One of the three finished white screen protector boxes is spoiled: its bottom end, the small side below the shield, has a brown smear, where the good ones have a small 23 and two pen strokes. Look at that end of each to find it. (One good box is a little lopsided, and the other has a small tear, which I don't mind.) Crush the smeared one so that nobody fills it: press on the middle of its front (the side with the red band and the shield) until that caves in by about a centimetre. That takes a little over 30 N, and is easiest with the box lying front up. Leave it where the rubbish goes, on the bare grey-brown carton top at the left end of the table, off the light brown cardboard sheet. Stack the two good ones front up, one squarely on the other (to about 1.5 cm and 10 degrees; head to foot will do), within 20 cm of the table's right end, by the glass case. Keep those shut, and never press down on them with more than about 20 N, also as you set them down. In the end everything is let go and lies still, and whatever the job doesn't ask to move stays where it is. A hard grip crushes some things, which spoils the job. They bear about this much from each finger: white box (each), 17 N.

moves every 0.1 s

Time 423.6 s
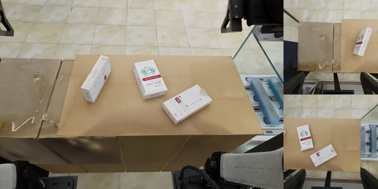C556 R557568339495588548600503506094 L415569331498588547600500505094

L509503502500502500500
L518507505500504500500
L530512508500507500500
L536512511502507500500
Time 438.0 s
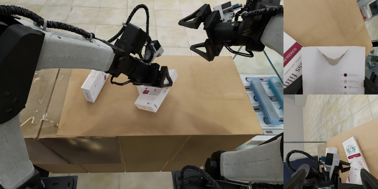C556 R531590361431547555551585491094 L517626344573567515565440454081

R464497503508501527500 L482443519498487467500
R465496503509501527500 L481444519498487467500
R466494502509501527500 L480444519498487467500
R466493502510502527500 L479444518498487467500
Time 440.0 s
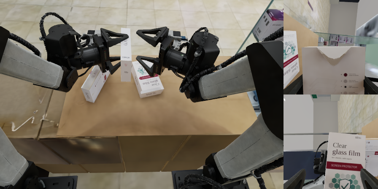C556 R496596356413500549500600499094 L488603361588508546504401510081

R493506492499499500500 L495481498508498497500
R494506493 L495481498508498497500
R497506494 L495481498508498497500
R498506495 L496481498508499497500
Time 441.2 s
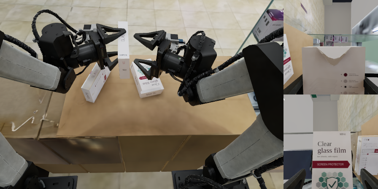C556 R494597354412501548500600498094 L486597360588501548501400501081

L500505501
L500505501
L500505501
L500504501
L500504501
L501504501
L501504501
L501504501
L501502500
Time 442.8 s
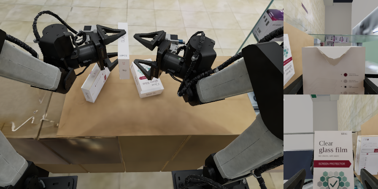C556 R494597354412501548500600498094 L486598360588502548501400502081

R493501492498495500500
R490501490498494500500
R487501488499493500500
R486501487499492500500
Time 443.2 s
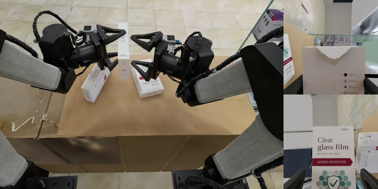C556 R491598352411501545500600497094 L486598360588502548501400502081

R490501490499494500500
R491501490499494500500
R491501491499495500500
R490501490499494500500
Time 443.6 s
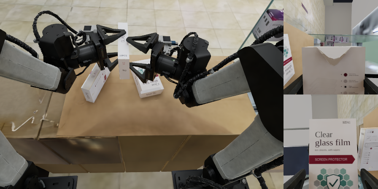C556 R488598350409501542500600497094 L486598360588502548501400502081

R491501491499495500500
R493501492499495500500
R493500492499495500500
R492500491500495500500
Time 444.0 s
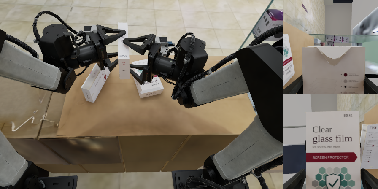C556 R486598348408501540500600497094 L486598360588502548501400502081

R493500492500495500500
R495500494500496500500
R498500496
R499500496
R498499496
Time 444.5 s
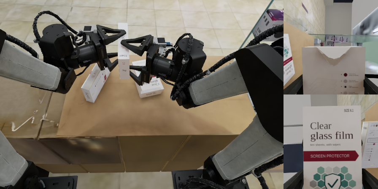C556 R485598348408501538500600496094 L486598360588502548501400502081

R498499496500497500495
R499499497500498500495
R499499498500498500495
R500499499500499500495
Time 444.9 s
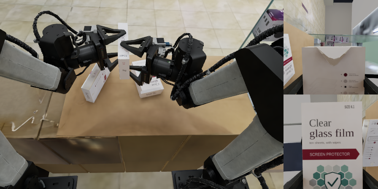C556 R485598347407501536500600496089 L486598360588502548501400502081

R500499500500500500495
R500499500500500500495
R500499501500500500495
R500499501500500500495
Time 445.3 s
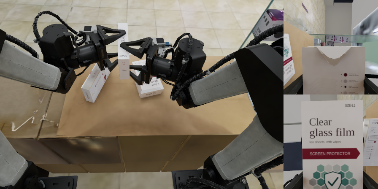C556 R485598346407501536500600496082 L486598360588502548501400502081

hold
hold
hold
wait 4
L499499501500500500513
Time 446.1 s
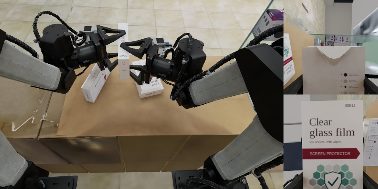C556 R485598346407501536500600496081 L486598360588502548501400503083

L499499500500500500513
L500499500500500500509
hold
R500498501
R500498501
R503498503501502500500 L497499502500499500500
R506498506 L494499503
R513498510501505500500 L487499506500496500500
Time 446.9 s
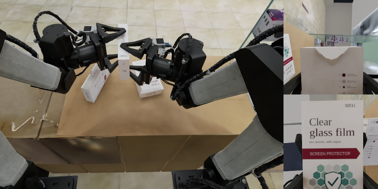C556 R485598347407502536500600495081 L486598360588502548501400503093

R518498515501507500500 L481499510500494500500
R524500516501508498500 L476499512500493500500
R527501514501507496500 L474499512500493500500
R531506508502505489500 L466499512500491500500
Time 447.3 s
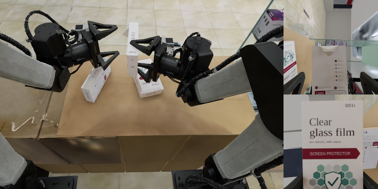C556 R493600352410505543502600493081 L479598364584502554501400503093

R534507502504502483500 L460499511500489500500
R525505497505500485500 L467499507500491500500
R522510494503498483500 L466499503500491500500
R521518491501497482500 L464501501500491500500
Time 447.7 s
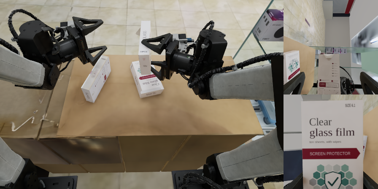C556 R502601353413516546516599495081 L468597368578501563501400501093

R525519491500497480500 L456503502499489500500
R520513492501497485500 L468504499499492500500
R519513491501496485500 L470503498499493500500
R520516489501496484500 L468503498499492500500
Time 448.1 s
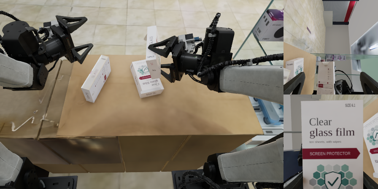C556 R509605352416530546531595494081 L456597371571501571500400502093

R526515490501497482500 L459503499499490500500
R519509490502497486500 L468504498499492500500
R519510490502497485500 L470505497499493500500
R522513491502497483500 L469505498499493500500
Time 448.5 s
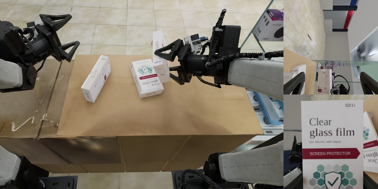C556 R515608351420540544543590495081 L444596372563501578500400501093

R529515493502498480500 L461505499499490500500
R523511494502499484500 L469505498499492500500
R523513493501498483500 L471505499499493500500
R525516493500498481500 L468505501499492500500
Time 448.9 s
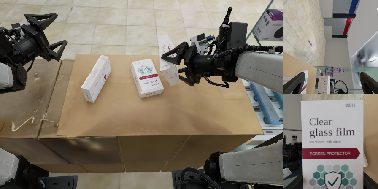C556 R522611350426551544555583497081 L433596373555501583500400501093

R529515496501498480500 L461505502499490500500
R536519497501498476500 L461505504499490500500
R540526495499498473500 L468504505499492500500
R545530494497498470500 L480505505499495500500
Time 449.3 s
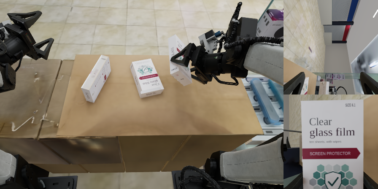C556 R532613351438563546571570499081 L422595374547500588501400500093

R548532492497498469500 L488509503498497499500
R535525491497498476500 L494512502497498499500
R536524490497498476500 L496513502497499499500
R538524490497498475500 L496512502497499499500
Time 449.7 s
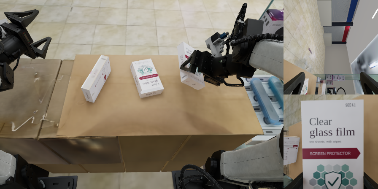C556 R543619350454576546586552499081 L421595374546500589501400500093

R533520491497498479500 L496512502497499499500
R537522489497499477500 L496510502497499499500
R540524487496498475500 L497505501
R533521487496499480500 L498502501
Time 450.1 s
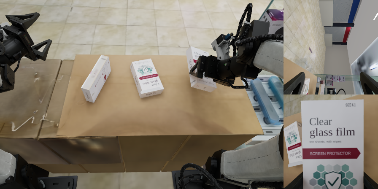C556 R553622350471583547594533500081 L420597374546502589500400502093

R534524484496499479500
R533525482496498479500
R532525482496499479500
R529522485498499481500
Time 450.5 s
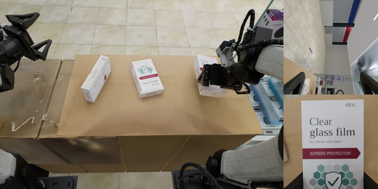C556 R561627347484588544598518500081 L420597375546502589499400502093

R525519489499499483500
R521517490500499486500
R519514492500499488500
R516513493500499489500
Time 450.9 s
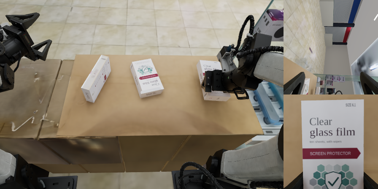C556 R565631345493589544600508501081 L420597375546502589499400503093

R513510493500500491500
R510512493499500493500
R508514493498500495500
R507515493498500495500
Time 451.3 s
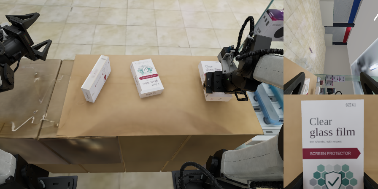C556 R567632346496589546600504501081 L420597375546502589499400503093

R506517492498500496500
R505518490497500496500
R505516491497500497500
R505513492497500497500
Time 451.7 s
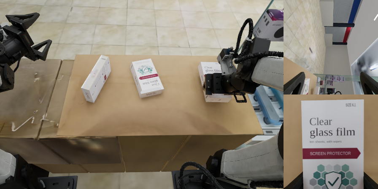C556 R567633346497589546600503502081 L420597375546502589499400503093

R505512492497500497500
R504512491496501497500
R504512491496501497500
R503510491497501498500
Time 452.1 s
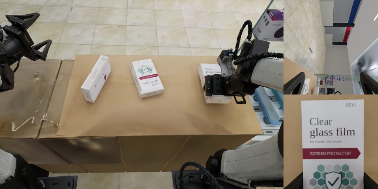C556 R568635344498589545600501501081 L420597375546502589499400503093

R503506494
R502503498
hold
hold
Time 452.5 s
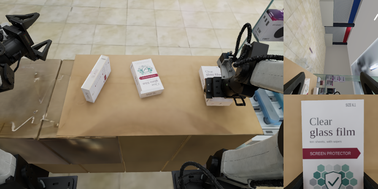C556 R569636343500590544600500501081 L420597375546502589500400503093

hold
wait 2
R499503499499499501500
R499506499498499501500
R499505499
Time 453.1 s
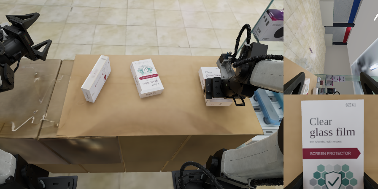C556 R569637343499590543600500501081 L420597375546502589500400503093

R499506500498500501500
R499506500
R499505500498500501500
R499506500
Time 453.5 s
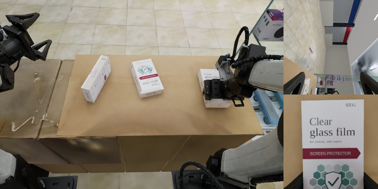C556 R569639343499591541600501501081 L420597375546502589500400503093

R499507500498499501500
R499505501
R499505501
R499505500499500501500
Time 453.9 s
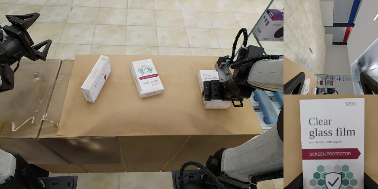C556 R569641343499592540600501501081 L420597375546502589500400503093

R499507500498499501500
R500500500500500500500
hold
R499499500
hold
R499499499500500500513
R499499500500500500513
R499500499500500500508
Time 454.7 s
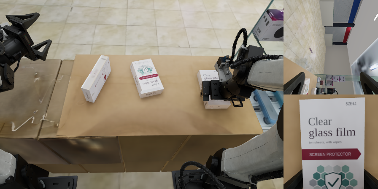C556 R569641343499592540600501501092 L420597375546502589500400503093

R500499499
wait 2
R500495500501500500500
R500491500502500500500
R499480500505500499500
R499470500507501498500
R498460499507501499500
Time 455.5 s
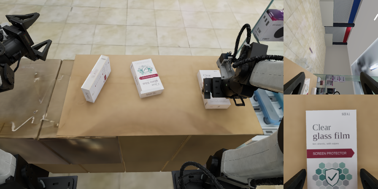C556 R569635344501589545600499501093 L420597375546502589500400503093

R497457497504501500500
R484461501500502501500
R471462509499503502500
R460471513498505502500
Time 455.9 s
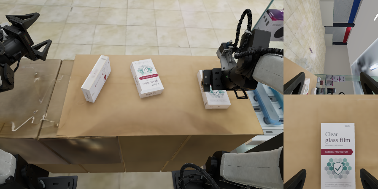C556 R563625345500588547600498503093 L420597375546502589500400503093

R458480512497507503500
R461486510496510503500
R475489508497511503500
R475492508496511502500
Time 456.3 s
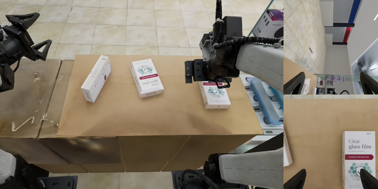C556 R550622349499589545600500502093 L420597375546502589500400503093

R472492507496511502500
R463490508496510502500
R471491507497509502500
R473491505497510502500
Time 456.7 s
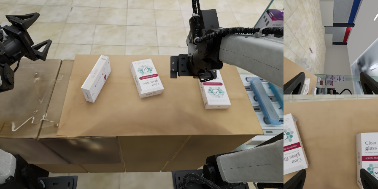C556 R538621351499590543600501499093 L420597375546502589500400503093

R471492503496511501500
R463491504495510501500
R470491503496508501500
R473492503496510501500
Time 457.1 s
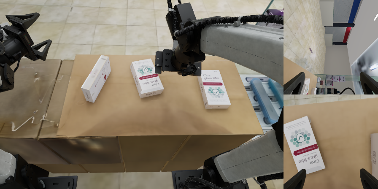C556 R526619352499592540600503495093 L420597375546502589500400503093

R471492501496510501500
R463492503496510501500
R470493501496508501500
R472493502496509500500
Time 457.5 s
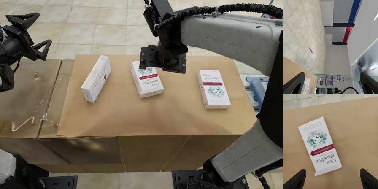C556 R515618353498593538600505492093 L420597375546502589500400503093

R471493502495510500500
R463492503495509500500
R471494500496508500500
R474495500496508499500
